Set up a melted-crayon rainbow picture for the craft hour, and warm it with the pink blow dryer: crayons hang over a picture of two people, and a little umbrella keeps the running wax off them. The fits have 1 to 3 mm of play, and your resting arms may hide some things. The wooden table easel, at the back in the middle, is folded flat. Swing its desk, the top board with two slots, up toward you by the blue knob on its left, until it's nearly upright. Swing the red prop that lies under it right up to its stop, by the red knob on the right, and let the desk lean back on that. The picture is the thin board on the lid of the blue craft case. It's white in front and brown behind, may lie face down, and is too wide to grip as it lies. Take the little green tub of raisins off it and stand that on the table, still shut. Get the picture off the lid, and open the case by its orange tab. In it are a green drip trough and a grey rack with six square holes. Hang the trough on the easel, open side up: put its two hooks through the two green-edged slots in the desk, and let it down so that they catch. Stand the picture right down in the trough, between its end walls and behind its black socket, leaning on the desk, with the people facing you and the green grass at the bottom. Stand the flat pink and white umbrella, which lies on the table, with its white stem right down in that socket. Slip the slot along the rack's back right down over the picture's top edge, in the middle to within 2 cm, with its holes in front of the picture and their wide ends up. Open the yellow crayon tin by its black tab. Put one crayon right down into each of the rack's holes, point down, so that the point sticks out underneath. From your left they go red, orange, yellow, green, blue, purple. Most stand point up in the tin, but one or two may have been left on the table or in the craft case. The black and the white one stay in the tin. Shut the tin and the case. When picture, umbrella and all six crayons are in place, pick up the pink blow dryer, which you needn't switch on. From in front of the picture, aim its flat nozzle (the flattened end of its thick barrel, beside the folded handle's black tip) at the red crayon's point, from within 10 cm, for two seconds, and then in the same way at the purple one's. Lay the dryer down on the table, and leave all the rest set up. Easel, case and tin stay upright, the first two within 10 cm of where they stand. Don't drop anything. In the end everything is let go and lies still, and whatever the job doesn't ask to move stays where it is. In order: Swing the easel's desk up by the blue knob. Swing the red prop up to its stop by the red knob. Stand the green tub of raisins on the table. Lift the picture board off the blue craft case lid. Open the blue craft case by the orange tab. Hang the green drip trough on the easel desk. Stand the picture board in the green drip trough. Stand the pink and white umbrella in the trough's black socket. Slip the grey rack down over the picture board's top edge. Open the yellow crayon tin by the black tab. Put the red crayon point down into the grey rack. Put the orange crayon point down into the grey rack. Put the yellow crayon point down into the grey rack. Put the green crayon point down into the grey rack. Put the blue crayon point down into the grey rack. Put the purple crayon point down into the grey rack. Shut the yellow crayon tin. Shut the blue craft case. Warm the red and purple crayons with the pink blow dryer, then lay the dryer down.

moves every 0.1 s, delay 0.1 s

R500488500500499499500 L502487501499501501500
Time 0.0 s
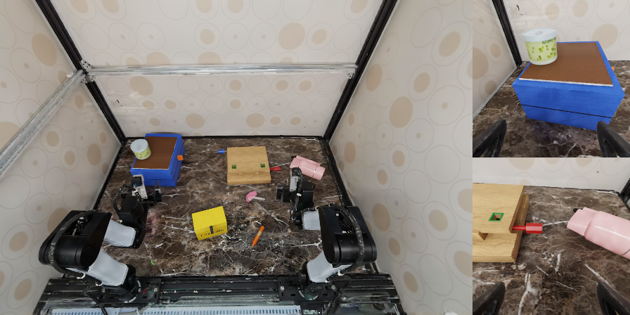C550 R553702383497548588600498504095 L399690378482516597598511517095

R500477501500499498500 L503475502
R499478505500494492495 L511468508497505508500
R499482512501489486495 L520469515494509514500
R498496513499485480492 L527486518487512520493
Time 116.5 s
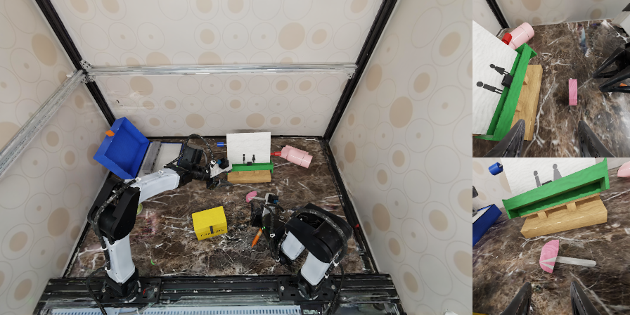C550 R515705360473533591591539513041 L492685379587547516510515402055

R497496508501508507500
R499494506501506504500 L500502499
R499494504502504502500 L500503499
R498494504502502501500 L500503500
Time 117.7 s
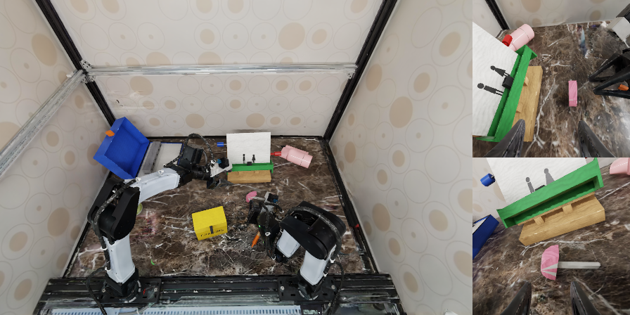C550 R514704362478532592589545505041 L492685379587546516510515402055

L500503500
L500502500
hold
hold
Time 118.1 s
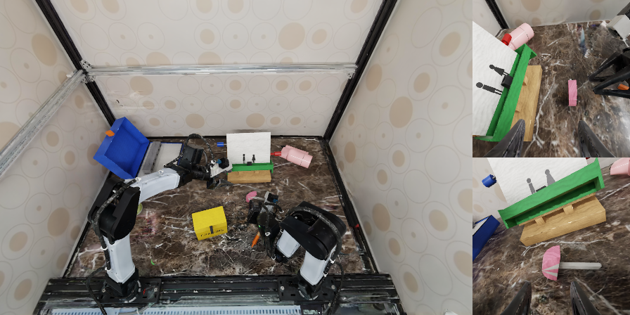C550 R514704362478531592589545506041 L492685379587547516510514402055

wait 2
R499503510
R497505521
R494508525
R494512523
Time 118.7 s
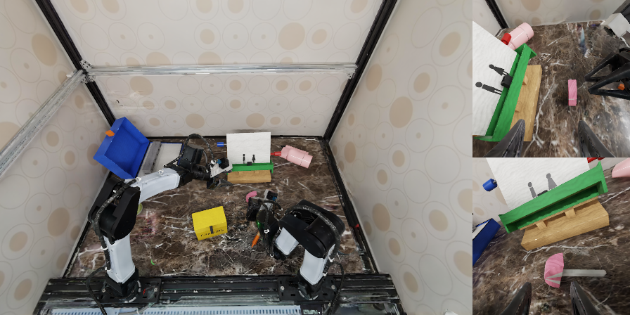C550 R513703366479530593589546505041 L492685379587547515510514402055

R493512519
R494510519
R496507513
R497505506
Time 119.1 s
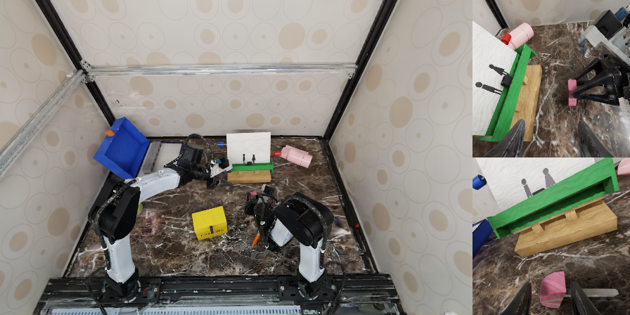C550 R512706373480531593589545504041 L492685379587547515510514402055

R498504501
R498504500
R499504500500499500492
R499504501500499500492
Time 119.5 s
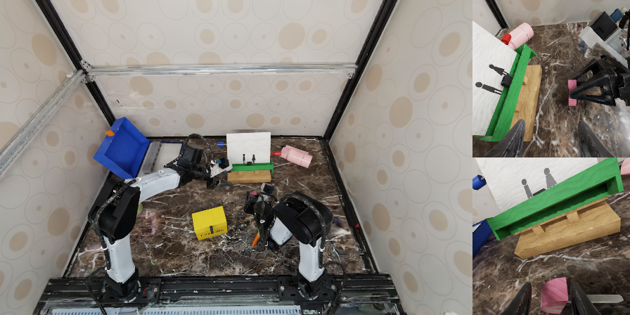C550 R511706373479531593589545505040 L492685379587547515510514402055

R499504501500499500484
R499502501500499500484
R500499501500500500484
R500499501500500500486
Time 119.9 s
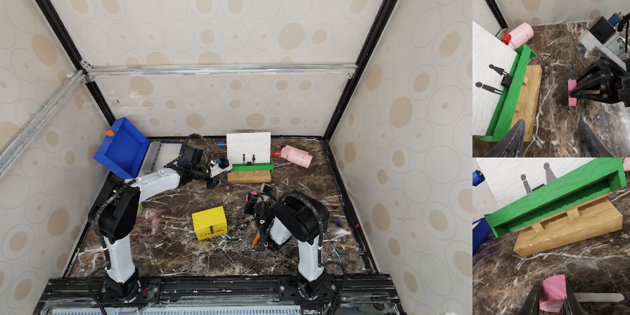C550 R511707373478532592589545506022 L492685379587547515510514402055

R500499501500500500492
R500499500500500500492
R500500500500500500492
hold
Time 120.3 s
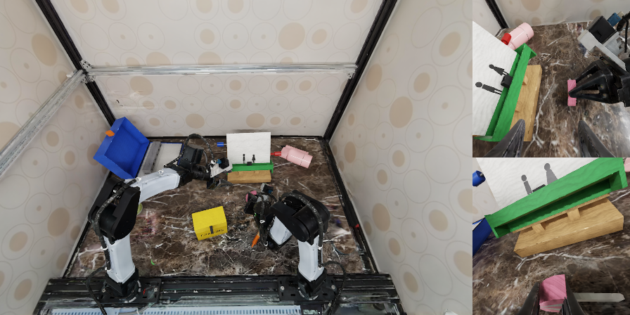C550 R511707374478532592589545506022 L492685379587547515510514402055

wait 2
R500487500
R501475500
R501462500
R500458501500501501490
R500462509495501504490
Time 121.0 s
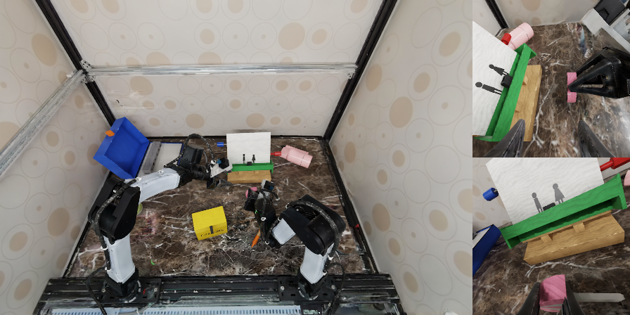C550 R511697374477528593588547507022 L492685379587547515510514402055

R501468517491502507490
R501468527488502514490
R500468531487502519490
R497472533486500522490
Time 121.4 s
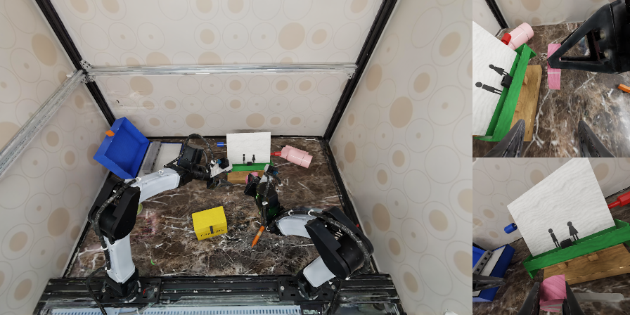C550 R511680383477525594583556505022 L492685379587547515510514402055

R495473533486499524490
R494479533486498525490
R493487533486498525490
R492502522486497519490
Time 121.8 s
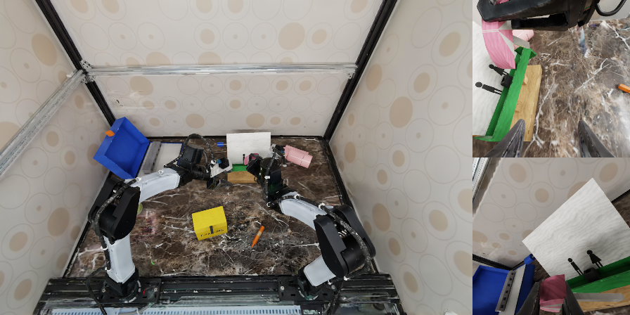C550 R511666396473525593567574500022 L492685379587547515510514402055

R492507523486497520490
R491504526487497521490
R493500523491498518490
R494499523491498518490
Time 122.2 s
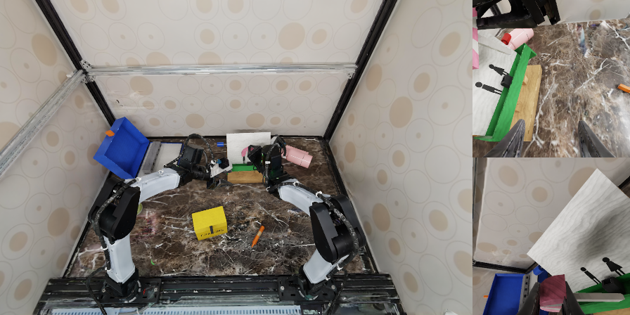C550 R510665405467529590552585492022 L492685379587547515510514402055

R494501519492497517490
R493500522492497516490
R495501517493498514490
R494507510494498510490
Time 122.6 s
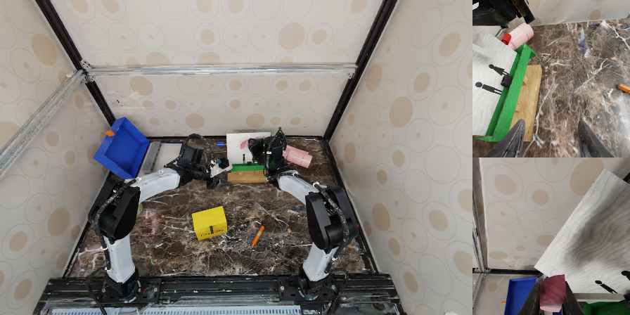C550 R510663413462528588540591488022 L492685379587547515510514402055

R495511504496498507490
R496513503497499505490
R497512503498499504490
R498511503499500504490
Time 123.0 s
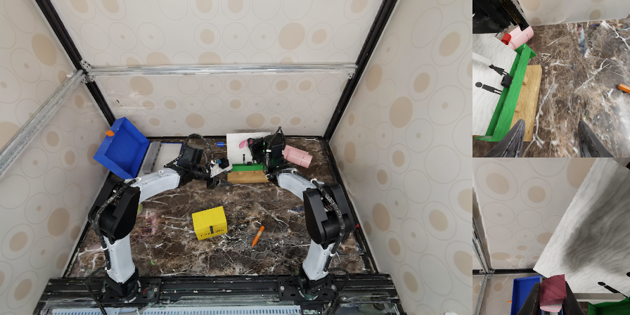C550 R509666415459529586534593485022 L492685379587547515510514402055

R499512503499500503490
R499513503499500503490
R499513501498500502490
R500511500
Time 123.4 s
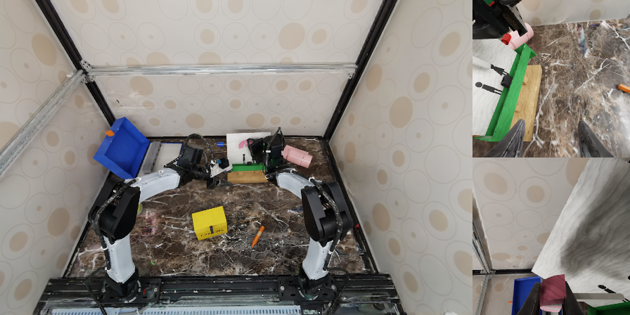C550 R509667416458528586533593485022 L492685379587547515510514402055

R500509499
R500508499
R500508499
R500508499
R500508499
R500506500
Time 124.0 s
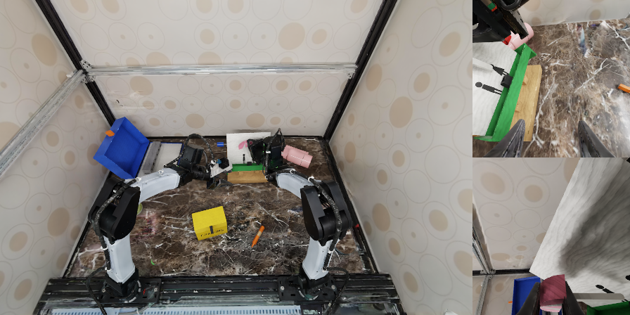C550 R509669416458529586532593485022 L492685379587547515510514402055

R500503500
hold
hold
hold
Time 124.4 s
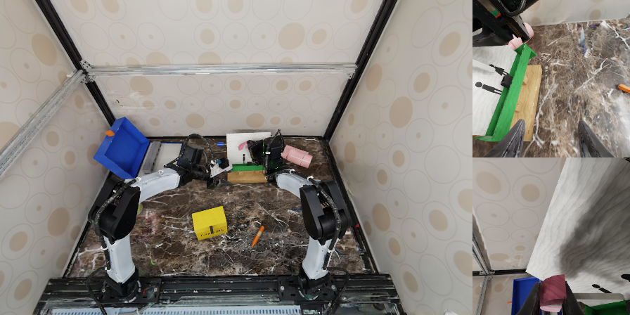C550 R509670416458529586532593484022 L492685379587547515510514402055

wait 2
R500504498
R501509496501500501490
R501512495
R501511495
R500506497
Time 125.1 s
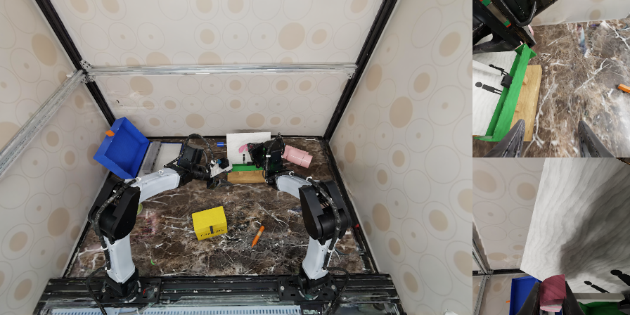C550 R509673414458530586532593483022 L492685379587547515510514402055

R499504497
R498505497
R498506497
R497508496
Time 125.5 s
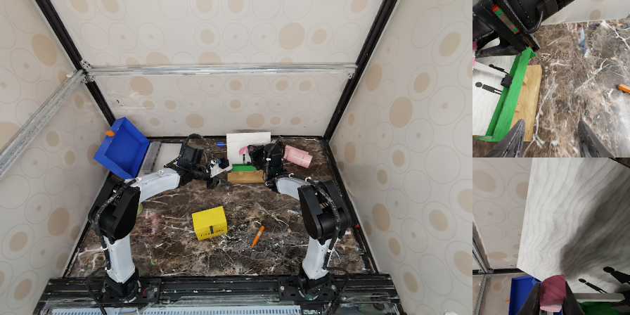C550 R509675413458528586531594485022 L492685379587547515510514402055

R496510495
R496510495
R496511496
R495512495
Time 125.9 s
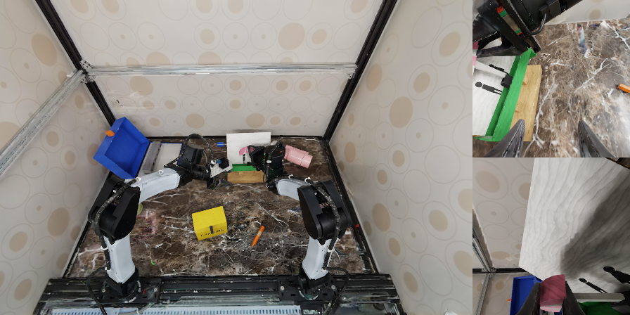C550 R510674412458525587530595487022 L492685379587547515510514402055

R494513495497500500490
R496514497494501502490
R499514500491502504490
R502515502488504505490
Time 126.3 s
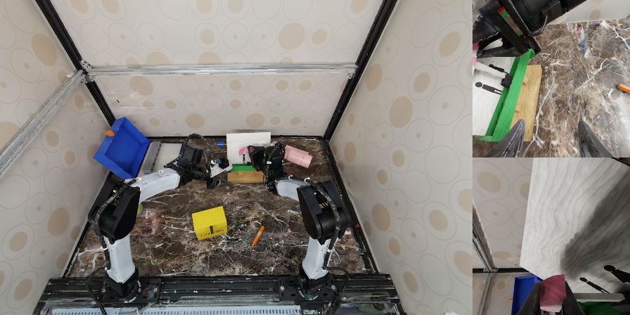C550 R509675412457524587528595487022 L492685379587547515510514402055

R503516504486504506490
R503516505484504507490
R504516505483504507490
R506516505483505507490
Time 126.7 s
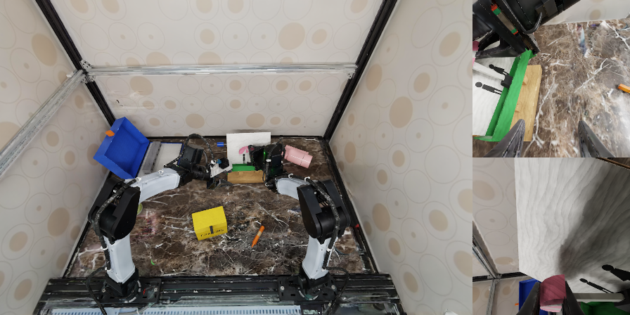C550 R510675414459528587521596479022 L492685379587547515510514402055

R506516505483505507490
R506515504483505508490
R506514505484505508490
R506511505485505508490
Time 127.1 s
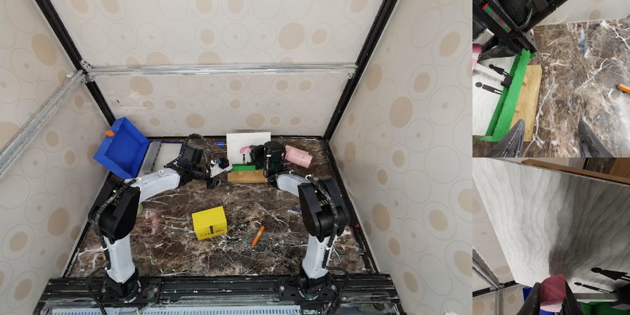C550 R512678415460536584512593466022 L492685379587547515510514402055

R506510505485505509490
R504507504489503506490
R502505502492502504490
R500504500495501501490
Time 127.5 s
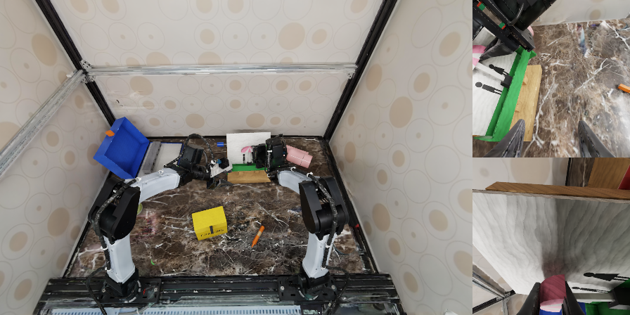C550 R514680417460541582503590456022 L492685379587547515510514402055

R500503500496501500490
hold
hold
hold
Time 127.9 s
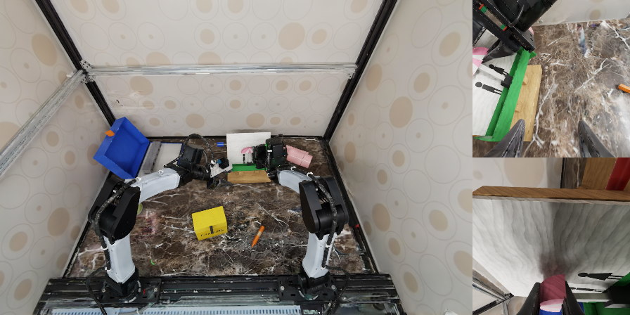C550 R514681417460544581502588453022 L492685379587547515510514402055

hold
hold
hold
hold
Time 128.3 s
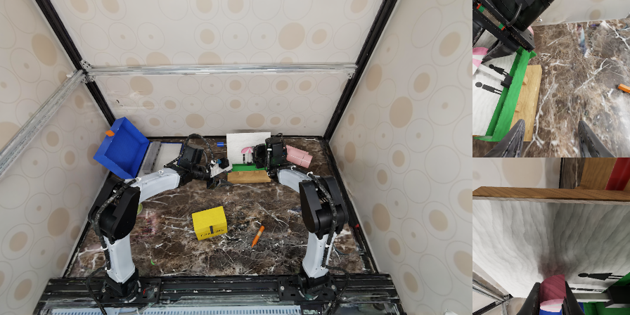C550 R514681417460545580502588452022 L492685379587547515510514402055

hold
R500501500 L485502504499494501500
R500503499 L471504509498489502500
R500504499 L470504509498488502500
R500505498500500501490 L463497512499484502500
R500507497 L462489512500483501500
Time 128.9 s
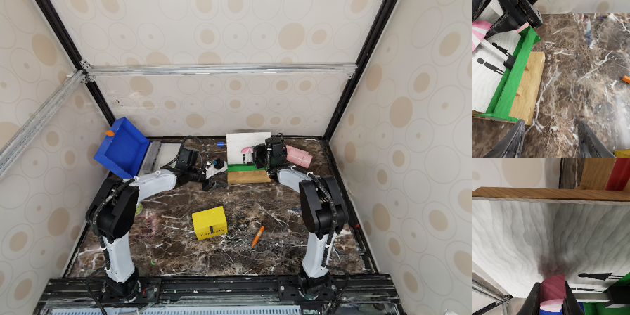C550 R514681417460545580502588452022 L485691381584550519517509402055

R500508497 L463487511501483501500
R499508497 L459489514501481501500
R499508496 L457493515500480502500
R500508496 L461495512499481502500
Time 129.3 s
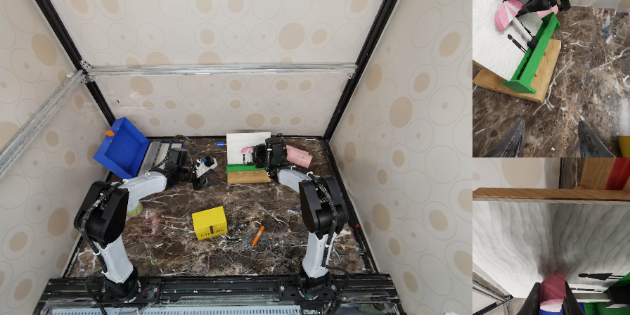C550 R514681417460545580501588452022 L472691384578553532534507406055

R500508497500500500518 L459494513500480502500
R500507497500500500518 L457494513500480502500
R500505498500500500513 L460493512500481502500
R500503499 L458493514500480501500
